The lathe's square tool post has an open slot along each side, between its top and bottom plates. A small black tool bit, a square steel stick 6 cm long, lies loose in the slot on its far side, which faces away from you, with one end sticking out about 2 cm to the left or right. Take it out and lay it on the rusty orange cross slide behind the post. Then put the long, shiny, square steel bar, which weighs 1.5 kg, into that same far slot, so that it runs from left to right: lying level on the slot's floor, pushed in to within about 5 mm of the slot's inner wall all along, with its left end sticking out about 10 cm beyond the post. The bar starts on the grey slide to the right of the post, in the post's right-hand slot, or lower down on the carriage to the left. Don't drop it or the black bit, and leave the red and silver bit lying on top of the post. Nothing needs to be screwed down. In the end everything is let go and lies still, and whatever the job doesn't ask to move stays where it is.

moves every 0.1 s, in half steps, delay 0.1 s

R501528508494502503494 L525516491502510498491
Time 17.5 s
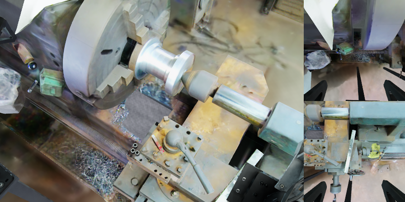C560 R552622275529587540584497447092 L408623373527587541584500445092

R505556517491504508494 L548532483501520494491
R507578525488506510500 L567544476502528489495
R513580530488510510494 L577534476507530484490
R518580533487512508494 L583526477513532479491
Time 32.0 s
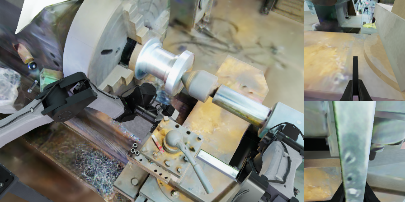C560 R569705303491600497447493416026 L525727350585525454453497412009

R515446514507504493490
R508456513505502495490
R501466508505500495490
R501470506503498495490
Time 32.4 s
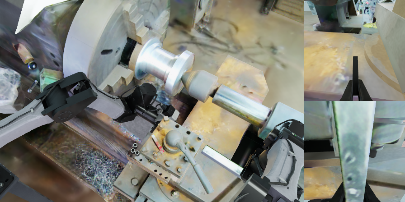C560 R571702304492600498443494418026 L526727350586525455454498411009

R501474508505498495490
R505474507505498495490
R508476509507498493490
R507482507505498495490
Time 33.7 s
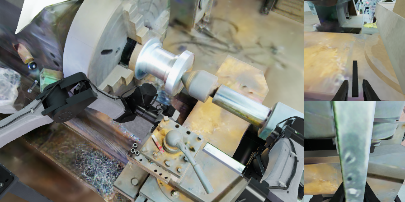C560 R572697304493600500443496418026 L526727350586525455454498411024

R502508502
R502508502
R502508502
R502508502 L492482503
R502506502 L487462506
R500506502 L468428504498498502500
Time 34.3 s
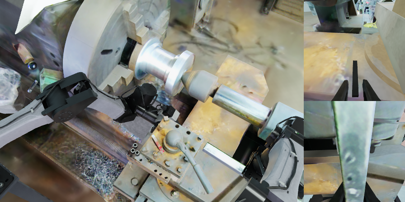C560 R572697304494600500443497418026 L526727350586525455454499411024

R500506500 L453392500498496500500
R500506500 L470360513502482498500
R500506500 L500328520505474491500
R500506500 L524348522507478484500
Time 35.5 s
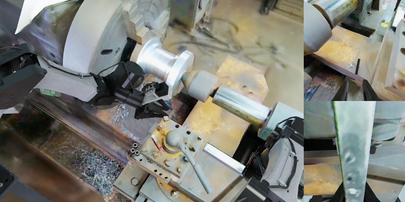C560 R572698305494600500443497418026 L511695354584553487488494401024

L419438492510494525500
L409418492511496516500
L401400493512498508500
L393386491510500500500
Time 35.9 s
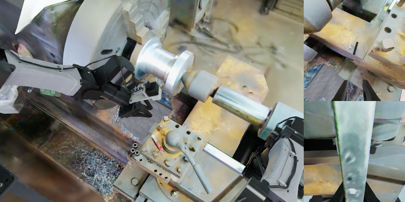C560 R572698305494600500443497418026 L498690351573568491493494400024

L391380495509500492500
L391384495506500491500
L392388489504502489500
L430416486502506489500
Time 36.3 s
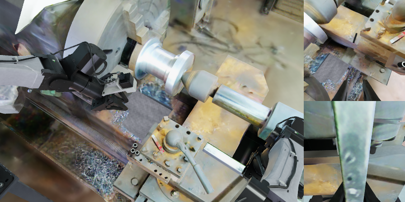C560 R572698305494600500443497418026 L479676350571571495496497400024

L467444486500508488500
L493470485500508490500
L500476488500508490500
L505474491500506488500
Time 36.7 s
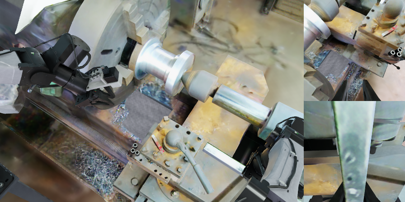C560 R572698305494600500443497418026 L472671349570571495496497400024

L507470493501506486500
L507470495501504486500
L508470501504502487500
L511472504506502487500
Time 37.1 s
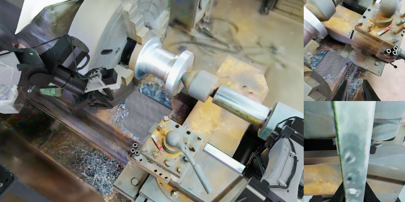C560 R572698305494600500443497418026 L472670348571570492493496400024

L509482506505500491500
L507492507
L503498504
hold
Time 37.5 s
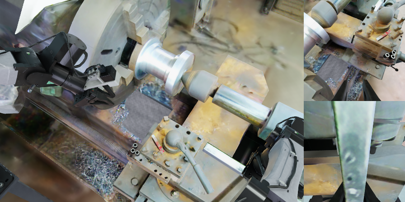C560 R572698305494600500443497418026 L473667348574567493493498400024

hold
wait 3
R484496511
R467494522
R447494534
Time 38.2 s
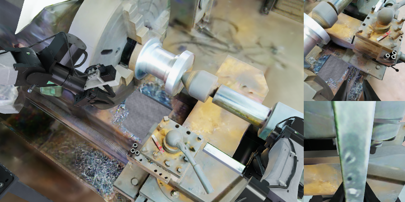C560 R572698305494600500444497417026 L473667348574567493493498400024

R429492545
R415494550503502504490
R415494546
R440494529503506504490
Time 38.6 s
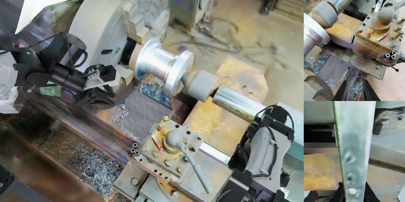C560 R562698312495600499447496415026 L473667348574567493493498400024

R449496521503508504490
R453496519503506504490
R456496516503508504490
R460496515503506504490
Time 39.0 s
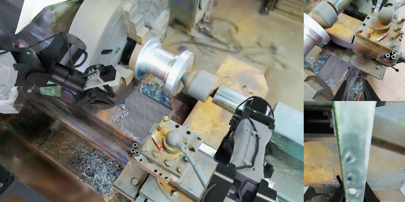C560 R554698316494600499448496415026 L473667348574567493493498400024

R462504513505504507490
R467510510508504511490
R475514507508506513490
R474514503508506513490
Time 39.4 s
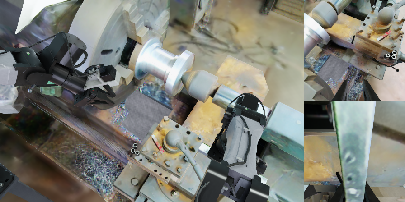C560 R550699319494600500448497414026 L473667348574567493493498400024

R476514502509504515490
R478518502509504517490
R478518504511504518490
R480516502509504519490
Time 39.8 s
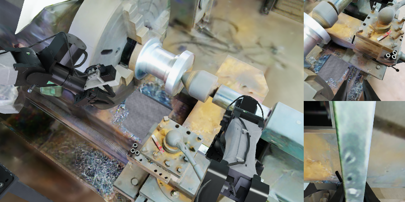C560 R549701319491600503448498415026 L473667348574567494493498400024

R484512499507504515490
R484510499506502511490
R484510499506502511490
R484510499506502511490
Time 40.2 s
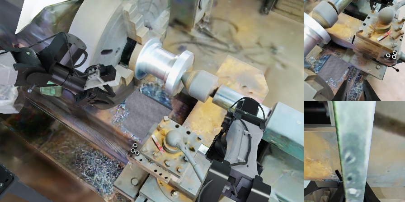C560 R548701319488599504447497415026 L473667348574567494493498400024

R484510499504500509490
R486508499503500508490
R489506498
R489506498
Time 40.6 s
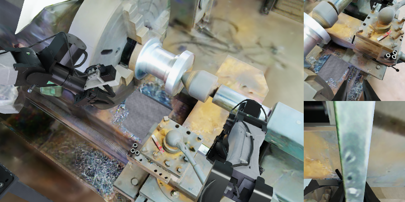C560 R548702319486599506446498416026 L473667348574567494493498400024

R489506498
R491506497
R491506497
R491506497
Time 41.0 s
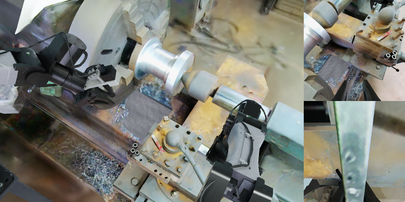C560 R548702319486599507446498416026 L473667348574567494493498400024

R491506497
R491506497
R491506497
R491506497
R491504497
R491504497
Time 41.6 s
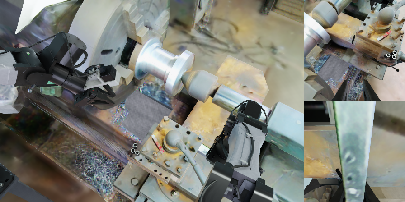C560 R548702319485599508446498416026 L473667348574567494493498400024

R491504497
R491504497
R491504497
R496502499
R500500502500500500490
R500500502500500500522
R500500502500500500522
R500500500500500500520
R517504493494500491500
R525504490494502487500
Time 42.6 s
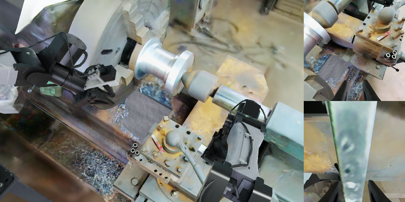C560 R545701321480597510447498415047 L473667348574567494493498400024

R524504488494502487500
R523504490494502489500
R521504490494502489500
R541506477497500492500
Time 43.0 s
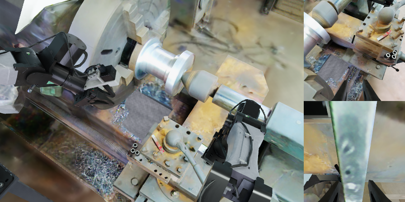C560 R546701321482598509447498415047 L473667348574567494493498400024

R560508463498500498500
R576512450
R565512454
R557516453499494504500
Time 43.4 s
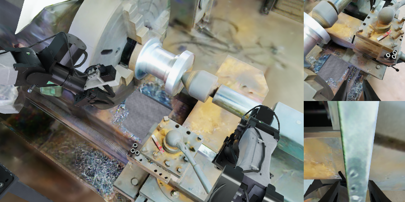C560 R555701316484598510444499417047 L473667348574567494493498400024

R547518457499492506500
R545520455499492508500
R543522458498494511500
R529522466498494511500
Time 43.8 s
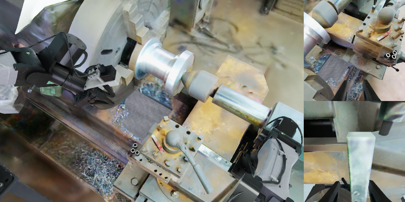C560 R565701310486598511444501417047 L473667348574567494493498400024

R516524475496492511500
R509528480496492513500
R507530481494494513500
R506532479494496513500
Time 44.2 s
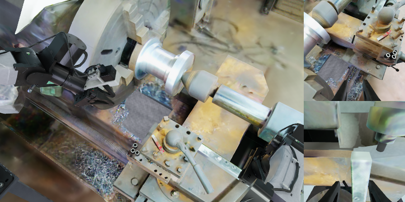C560 R571701307487598512445503416047 L473667348574567494493498400024

R502534479495496515500
R500534480495496515500
R503532481495498515500
R501532482497498515500
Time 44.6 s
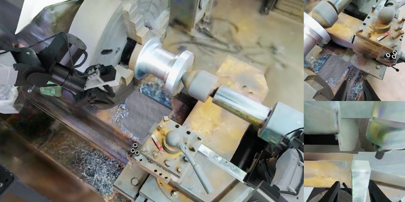C560 R574701305486598512446502416047 L473667348574567494493498400024

R496530487497498515500
R490530490497498515500
R485530495497498515500
R485530495497498515500
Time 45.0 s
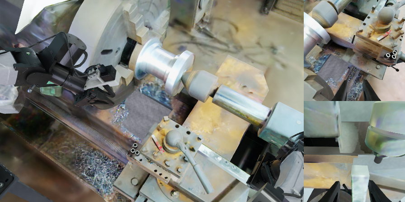C560 R575702304486598512446502416047 L473667348574567494493498400024

R485530495497498515500
R485530495497498515500
R487526494496498513500
R489514496497498509500
R496502499
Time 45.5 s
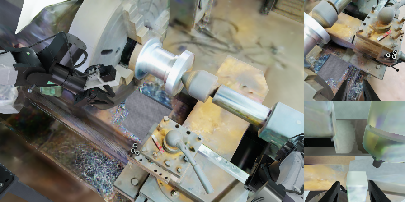C560 R574705303481598510446498416047 L473667348574567494493498400024

R496502499
hold
hold
hold
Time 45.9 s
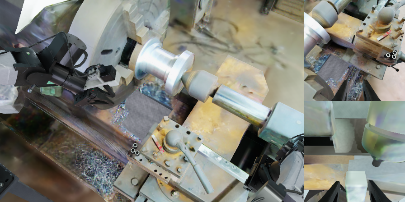C560 R573705303480598510447498415047 L473667348574567494493498400024

R500500500500500500460
R500500500500500500460
R502500500500500500472
R502500502500502500474
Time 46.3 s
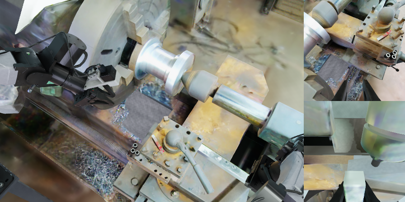C560 R573705303480597509447497415026 L473667348574567494493498400024

R502500502500502500474
R502500502500502500474
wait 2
R502488502497500494490
R502474502494500489490
R502460502491498483490
R504448499488500480490
R506450499488500480490
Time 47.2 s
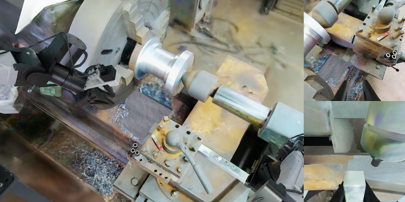C560 R573705303480598508447496415026 L473667348574567494493498400024

R506452499491500481490
R504454499495500485490
R504456499495500485490
R504456499498500486490
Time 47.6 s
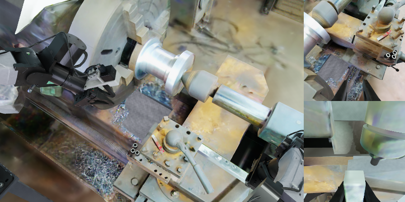C560 R573705303482598505447495415026 L473667348574567494493498400024

R504456499498500486490
R491458506500498488490
R478466512501498494490
R467478518
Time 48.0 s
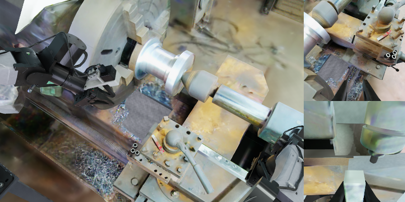C560 R574702303488599502448496415026 L473667348574567494493498400024

R453490521507498507490
R435496534508498511490
R417498547510496512490
R403502562512494512490
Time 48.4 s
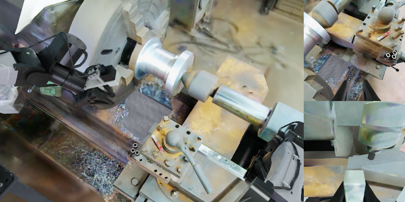C560 R572700303493600499446495416026 L473667348574567494493498400024

R394504568513494514490
R394502568515494516490
R396504565515496518490
R397506563516498520490
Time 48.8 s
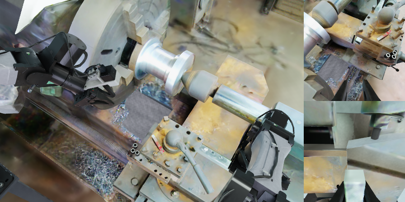C560 R563700310495600499448496415026 L473667348574567494493498400024

R397508563514496522490
R410508555514496522490
R418512551514496522490
R425514548514496522490
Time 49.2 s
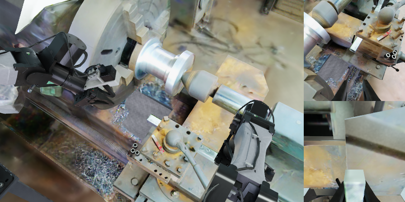C560 R554700315495600499447497415026 L473667348574567494493498400024

R431514545514496522490
R438514541514494522490
R440516541514494522490
R440516541514494522490
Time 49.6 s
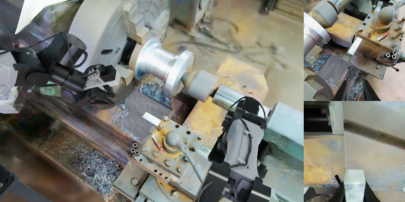C560 R551700317495600499447497415026 L473667348574567494493498400024

R438518541514494522490
R437518544514494522490
R435520544512494522490
R438520541512494522490
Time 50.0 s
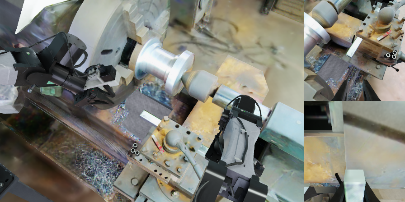C560 R549700318495600500447497415026 L473667348574567494493498400024

R444520538512494522490
R449520535512494522490
R451520533512494522490
R453520533512494522490
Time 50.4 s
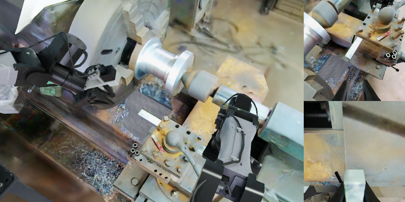C560 R547700319495600500447498416026 L473667348574567494493498400024

R453520533512494522490
R455518532512494520490
R457518530510494521490
R457518530510494521490
R453518533512494520490
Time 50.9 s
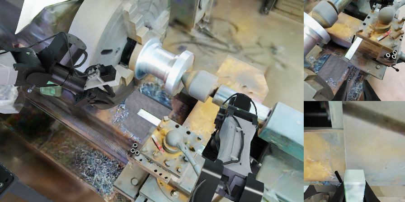C560 R547700320495600500447498415026 L473667348574567494493498400025

R447518536512494520490
R442518539512494520490
R438518541512494520490
R440518541512494520490
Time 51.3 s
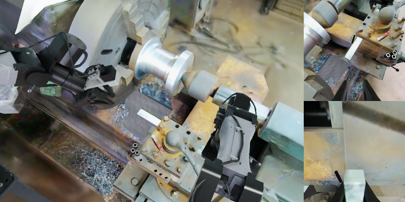C560 R546700320495600501447498415026 L473667348574567494493498400025

R449518533510494521490
R458518528510496521490
R463518523507496519490
R463518523507496519490
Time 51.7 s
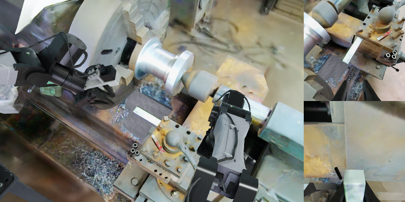C560 R544700322494600502447498415026 L473667348574567494493498400025

R463518523507496519490
R465518522507496519490
R465518522507496519490
R480518514504498509490
R495518505500500500490
R495518505
R493518505
R493518505500500500524
R493518505500500500524
R493518505500500500522
R496518503
R496518501
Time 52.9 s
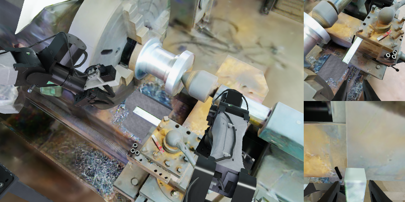C560 R543700323496600502448499415049 L473667348574567494493498400025

R496518501
R514490487
R534460476
R555426458499500504500
R573392440
R592366423498496502500
R567390433
